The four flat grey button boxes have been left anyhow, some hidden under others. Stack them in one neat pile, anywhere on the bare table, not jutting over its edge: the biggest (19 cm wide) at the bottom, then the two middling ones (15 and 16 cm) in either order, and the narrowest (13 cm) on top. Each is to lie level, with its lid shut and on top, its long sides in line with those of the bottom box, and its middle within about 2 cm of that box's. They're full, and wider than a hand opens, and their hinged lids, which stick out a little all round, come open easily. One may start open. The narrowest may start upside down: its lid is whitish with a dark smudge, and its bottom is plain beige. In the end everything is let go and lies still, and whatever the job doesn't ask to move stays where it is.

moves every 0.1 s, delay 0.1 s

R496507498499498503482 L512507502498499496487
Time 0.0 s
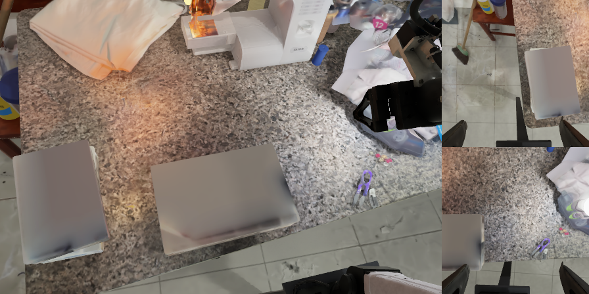C563 R574600319492590543598499522092 L402600285492589544598499520092

R492513496498496506482 L525513504496499493487
R487518493497494508491 L535519505494497489493
R485517492498493510500 L539521505493495487500
R484515491499492511500 L540522505492494486500
R487509494500494509500 L529516504494494489500
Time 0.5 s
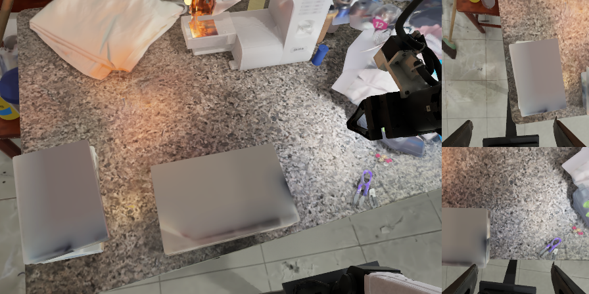C563 R571607318484592537596507526074 L413606286500592539598492519080

R486509494500494509500 L530516505494494489500
R486511494500493509500 L535517506494494487500
R485515491499493510500 L542520507494495485500
R488510494500494508500 L532515506495495488500
R487509494500494509500 L534515505495495487500
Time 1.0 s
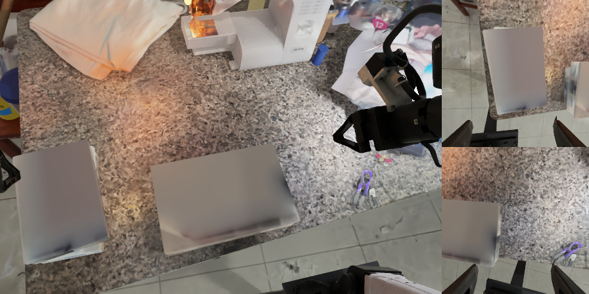C563 R567614315472591531593517532074 L425613288510595531595482524080

R486511494500493510500 L538516506494495486500
R484515492499492511500 L544520506492495484500
R487509494500494509500 L534515504493496487500
R486508494501494509500 L535515503493495487500
R486510494501494510500 L539516504494496486500
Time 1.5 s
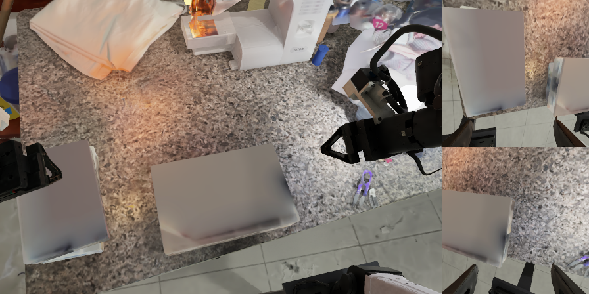C563 R563621313462589525589528537074 L437619291521595525592472529080

R484515492499493511500 L545520504492496485500
R487510494500494509500 L534515501492496488500
R487509494500494510500 L535515501491496487500
R486511494500493511500 L538515503492496486500
R484515493499493512500 L545520503491496485500
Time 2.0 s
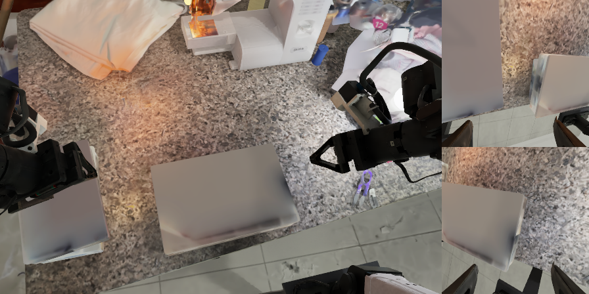C563 R558627310452586519583537541074 L450625294532592520586463534080

R487510495500494510500 L535515500491496488500
R487511495499494510500 L535514499490496487500
R486513495498493511500 L539515501491496486500
R485517493497493511500 L543518501490497485500
R487512495498494510500 L535515497490497488500
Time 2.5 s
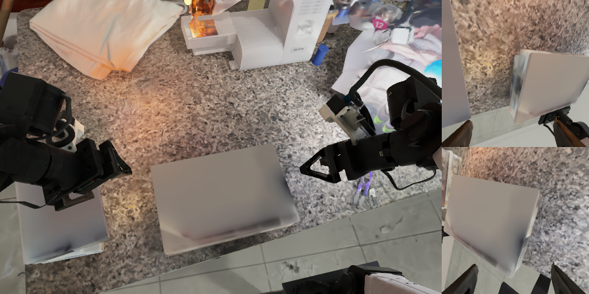C563 R554634308442581513576547545074 L463632297544588516579453539080

R488509496499495509500 L530511497491497489500
R488508497500495509500 L528509497492498490500
R489508496499495508500 L526510497492498490500
R490507496499496507500 L523510496492498492500
R491505497500497506500 L520508496493499493500
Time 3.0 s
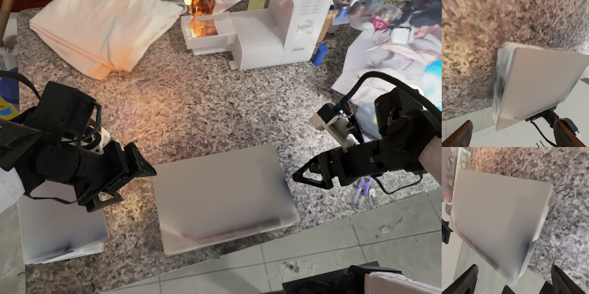C563 R552639306436576507570554547074 L473637298553584511573448544080

R492504497500497506500 L518506497494499493500
R492503497500497506500 L516505497495499494500
R492503498500497506500 L515505496495500494500
R492503498500497505500 L515505496495500495500
R492504497499497505500 L515506496495500495500
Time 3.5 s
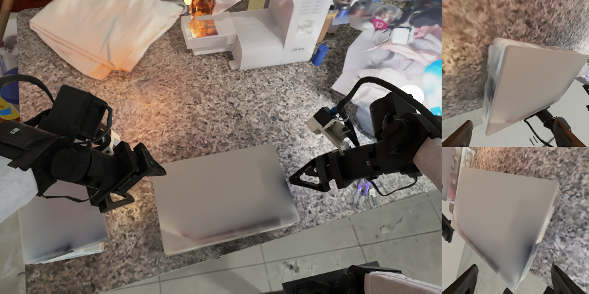C563 R550641306433574506567557548074 L477639299557582510570446547080

R493502498500497504500 L513505496495500495500
R494501498500497504500 L510503495495500496500
R495500499501498504500 L508502495496501497500
R495500499500498504500 L507502496497501497500
R495499499500498503500 L507501496497501497500
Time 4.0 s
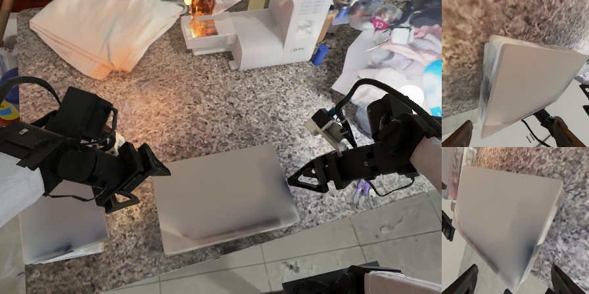C563 R550642305432573504565558549074 L479640299558581509568445548080

R495499499500499503500 L507501496497501497500
R496499499 L506501497498501498500
R497499499 L504501498
hold
hold
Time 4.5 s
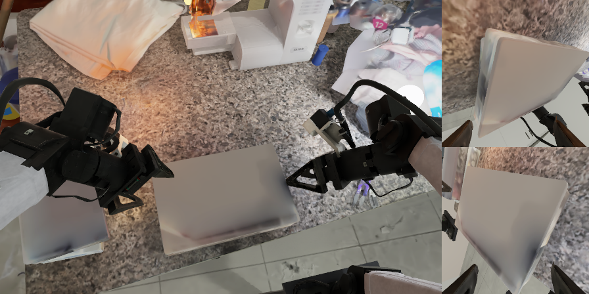C563 R549641305430571504563560549074 L481640298560579507567445549080

hold
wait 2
R498506498 L500506498
R496512496 L501512496
R496521495 L502521496
R496526497 L502527499
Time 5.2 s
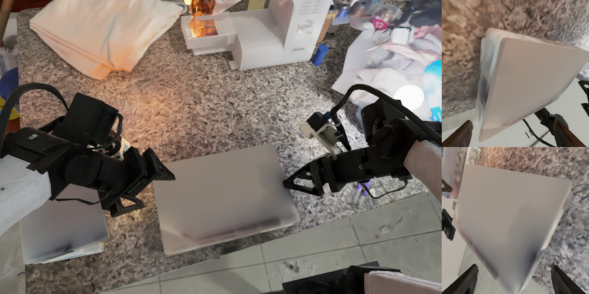C563 R547645305430571504562559551074 L481643297561579507567444548080

R496526497 L502530500
R496524496496501500500 L502529499
R497520496495502500500 L502523499
R497512498496502500500 L503511501
R496504498497502500500 L503504503
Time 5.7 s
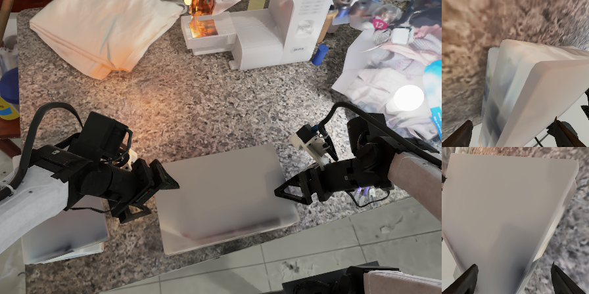C563 R546654304430571504562558553074 L483654297561579506567444549080

R495500499498502500500 L505499505501498501500
R494500498498502500500 L506496507
R493499498498502500500 L507495507
R493498498498502500500 L507495507502499501500
R493497498498502501500 L508494508
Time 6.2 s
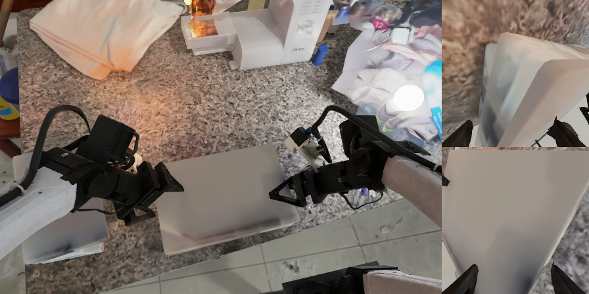C563 R543655303429571502561559553074 L485655296561579504567445550080

R493498498498502501500 L508492510503499500500
R492498497498502501500 L509491511503499500500
R492498497 L507491512504499500500
R494498496497501502500 L506491512504499500500
R494497496497500502500 L506491512504499500500
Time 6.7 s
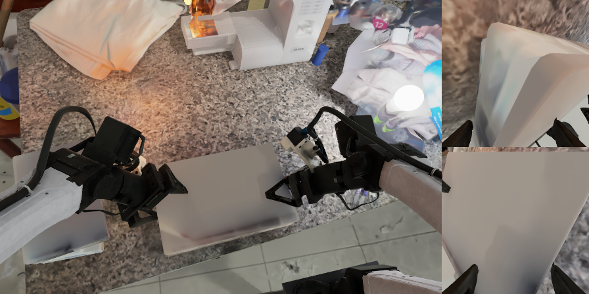C563 R542655303430572504563558552074 L487656295561579503567446550080

R494497496498500503500 L506491512504499500500
R494497496498500503500 L506491512504499499500
R494497496498500503500 L506491512504499500500
R494497495498500503500 L506491512504499500500
R494497495498499503500 L506491512504499500500
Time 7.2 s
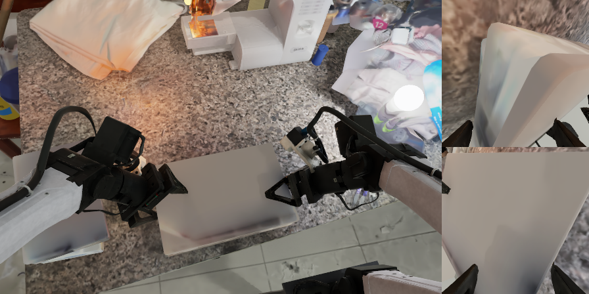C563 R541656304430572504563559551074 L487656295561579503567446551080

R494497496498499503500 L506491512504499500500
R494497496498499503500 L506491512504499500500
R494497496498499503500 L506491512504499499500
R495496497499499503500 L506490509503500500500
R494494499500499503500 L505490505502500500500
R494493500501499503500 L505489503501500500500
R495492501501499503500 L504488501
R495492501501499504500 L505488501
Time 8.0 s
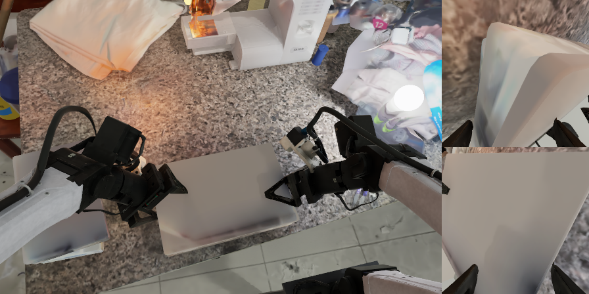C563 R541656304431572504563558551074 L487656295561579503567446551080

R495492501501499504500 L505489502
R495492501501500504500 L505489502
R495492501501500504500 L505489502
R495492501501500504500 L505489502
R495492501501499503500 L505489502
R495492501501499503500 L505489502
R496492501501499503500 L504489503
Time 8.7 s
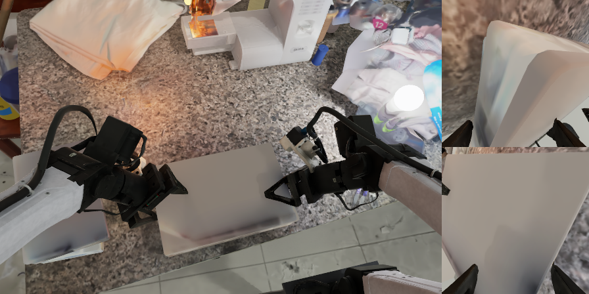C563 R541655304430572505563558551074 L487656295560580502568448551080

R496493501501499503500 L504490503
R496493501501499503500 L504490503
R496493501501499503500 L504490503501501497500
R493489502502498505494 L511478506504502494500
R491485503504498507494 L518466509507503490500
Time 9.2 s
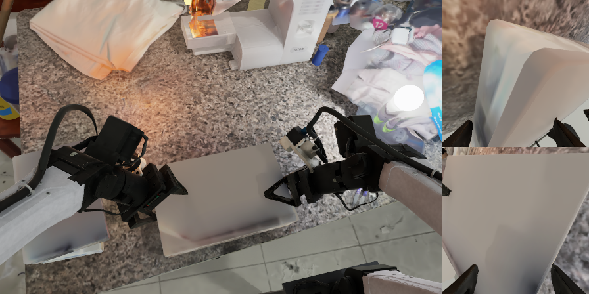C563 R541655304430571504563559551073 L487655295559581502569449552080

R492486503503498506500 L518467510507503489500
R488475504505497509500 L523451510509504485500
R485465504506496511500 L528436509510505481500
R485460503506496511500 L527432508510505481500
R485460501504495511500 L526434506509505482500
